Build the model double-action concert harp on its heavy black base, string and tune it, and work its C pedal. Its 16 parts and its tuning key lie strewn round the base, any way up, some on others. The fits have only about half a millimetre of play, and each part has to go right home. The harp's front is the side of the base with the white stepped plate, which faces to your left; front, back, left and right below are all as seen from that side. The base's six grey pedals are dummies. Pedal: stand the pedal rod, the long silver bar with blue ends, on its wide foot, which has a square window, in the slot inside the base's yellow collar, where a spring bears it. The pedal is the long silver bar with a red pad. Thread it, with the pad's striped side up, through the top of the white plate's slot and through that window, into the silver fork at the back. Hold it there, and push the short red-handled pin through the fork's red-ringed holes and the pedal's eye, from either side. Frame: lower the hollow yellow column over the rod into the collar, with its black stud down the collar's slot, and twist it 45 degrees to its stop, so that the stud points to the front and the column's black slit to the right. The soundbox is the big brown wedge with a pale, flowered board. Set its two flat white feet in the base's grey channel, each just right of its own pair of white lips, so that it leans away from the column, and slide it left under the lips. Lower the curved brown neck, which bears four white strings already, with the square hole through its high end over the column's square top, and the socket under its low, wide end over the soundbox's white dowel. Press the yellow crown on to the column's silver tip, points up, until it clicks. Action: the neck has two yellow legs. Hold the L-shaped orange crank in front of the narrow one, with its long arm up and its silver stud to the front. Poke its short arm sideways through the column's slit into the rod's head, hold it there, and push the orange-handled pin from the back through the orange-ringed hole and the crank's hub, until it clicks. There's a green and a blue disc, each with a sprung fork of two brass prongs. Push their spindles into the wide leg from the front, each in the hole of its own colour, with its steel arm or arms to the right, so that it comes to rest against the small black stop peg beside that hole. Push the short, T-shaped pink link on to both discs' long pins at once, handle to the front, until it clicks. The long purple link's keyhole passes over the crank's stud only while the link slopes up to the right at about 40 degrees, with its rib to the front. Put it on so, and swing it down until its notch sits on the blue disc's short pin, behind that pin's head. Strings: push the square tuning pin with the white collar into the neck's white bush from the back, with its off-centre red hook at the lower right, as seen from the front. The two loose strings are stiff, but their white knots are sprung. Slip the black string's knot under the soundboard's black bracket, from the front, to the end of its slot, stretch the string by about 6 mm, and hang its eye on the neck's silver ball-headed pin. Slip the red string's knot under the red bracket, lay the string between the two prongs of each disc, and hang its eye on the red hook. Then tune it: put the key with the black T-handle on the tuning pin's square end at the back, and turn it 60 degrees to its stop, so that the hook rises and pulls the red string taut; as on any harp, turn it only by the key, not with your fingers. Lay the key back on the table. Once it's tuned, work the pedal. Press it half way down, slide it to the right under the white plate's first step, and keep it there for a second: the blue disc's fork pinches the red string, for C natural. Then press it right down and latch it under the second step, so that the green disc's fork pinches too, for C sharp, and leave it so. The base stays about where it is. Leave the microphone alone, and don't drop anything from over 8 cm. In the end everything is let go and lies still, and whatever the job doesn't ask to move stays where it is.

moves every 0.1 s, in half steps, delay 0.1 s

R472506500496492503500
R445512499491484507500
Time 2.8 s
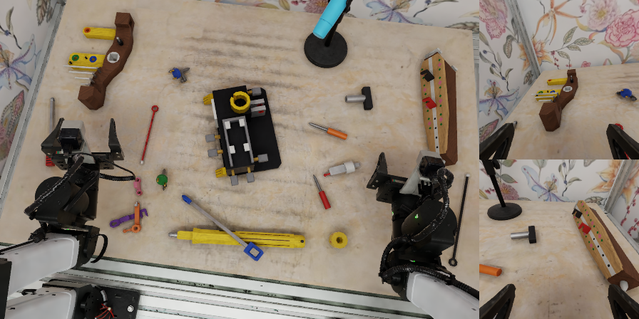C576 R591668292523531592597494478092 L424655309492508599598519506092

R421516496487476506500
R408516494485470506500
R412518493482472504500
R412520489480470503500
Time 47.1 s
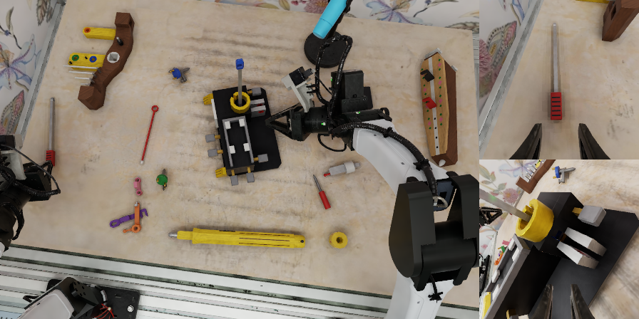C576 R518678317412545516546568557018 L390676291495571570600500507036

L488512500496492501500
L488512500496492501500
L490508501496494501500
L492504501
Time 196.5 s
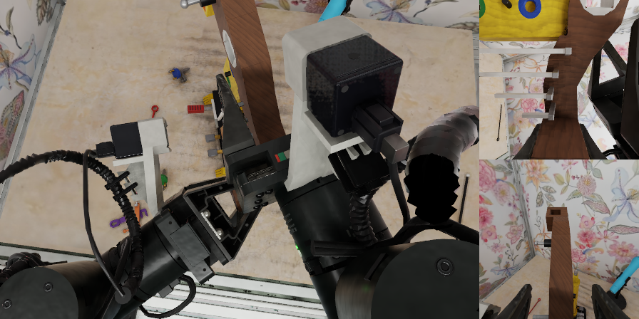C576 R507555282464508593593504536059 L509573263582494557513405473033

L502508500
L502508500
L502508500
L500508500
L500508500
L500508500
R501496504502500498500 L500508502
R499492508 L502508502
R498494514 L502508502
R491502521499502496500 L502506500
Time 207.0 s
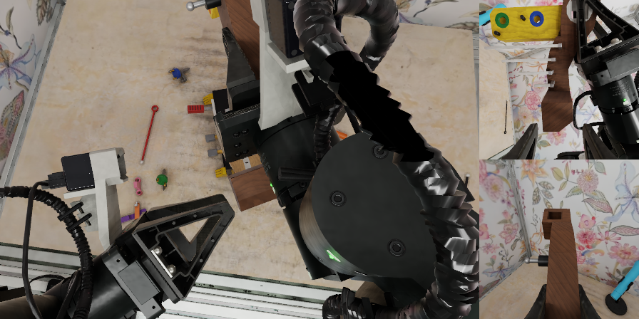C576 R504559293466511594594502534025 L498574256582494557515406470045

R522570531479518493490 L476510505517502518500
R522568525481516492490 L480520505517504522500
R521562523481516494490 L481528509520504528500
R522562527483518494490 L472534516525502537500
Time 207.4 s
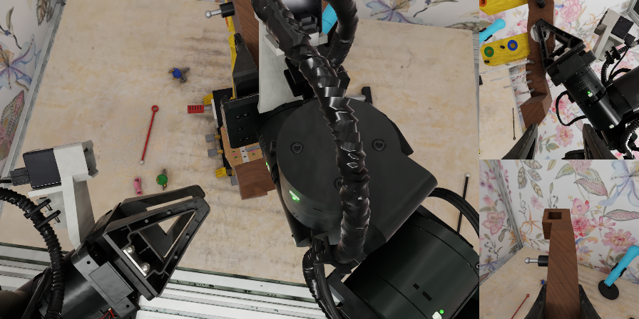C576 R506569298473520594596501527025 L493572258581493558520410460044

R520562532483518496490 L466534517530504540500
R514564530485516496490 L466540515532504544500
R510564529487514496490 L468546514535506548500
R509554519492510497490 L472554514533506552500
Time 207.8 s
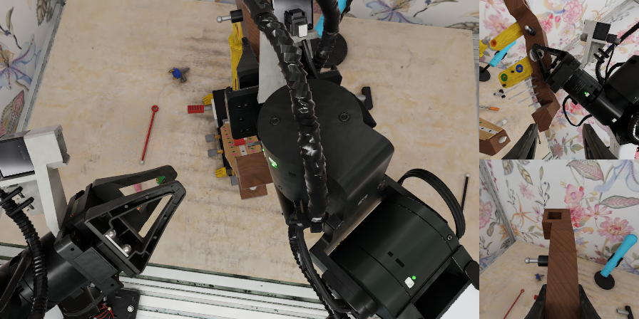C576 R508578302480528594598500521025 L485575263580497560537424447044

R508540511496508499490 L472556518531508552500
R509516507500506502490 L468558518529508553500
R512494502505506505490 L468566520527508555500
R514478500507506507490 L466570517525510555500
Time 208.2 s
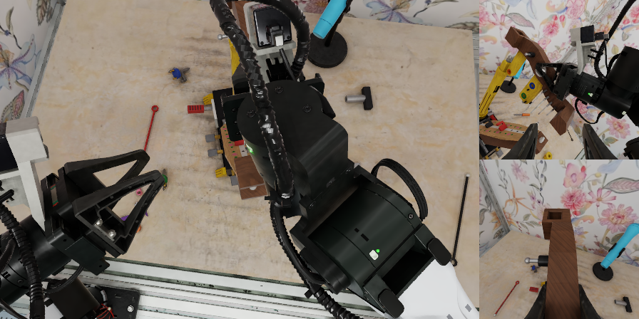C576 R507586304482533593598497520025 L479580267578504562552442438044

R514478498507506507490 L464572517523512555500
R514478496505506505490 L460576517521514556500
R516480496505506505490 L458580518520516556500
R515482494504506503490 L458586516515520554500
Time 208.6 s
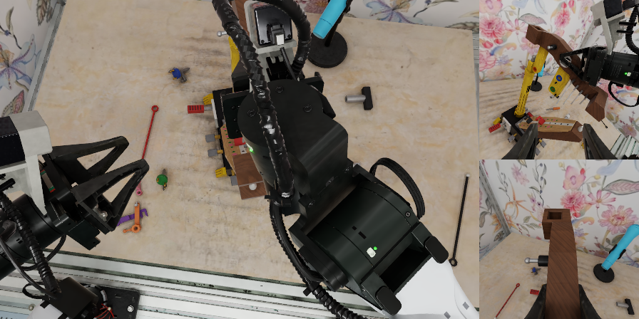C576 R507586304482532593598498520025 L471588273575515565565466432044

R513482494504504503490 L459590513511522551500
R509486495 L471580506506522542500
R506492497 L468580502502524534500
L462578501502524530500
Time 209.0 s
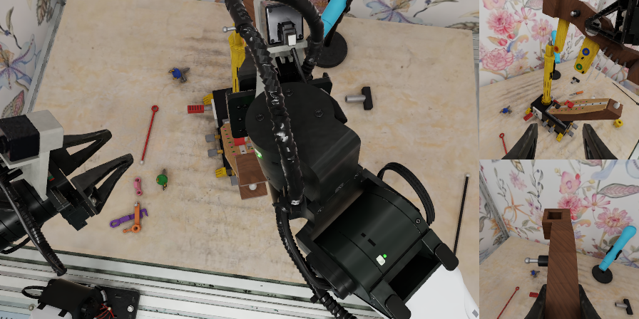C576 R509583304483529594598500518025 L463599278571528564569488428044

R498506502 L452580504502524528500
R498508502 L473562495498522518500
R496506501 L472560490498524512500
R496506501 L466562486499522508500
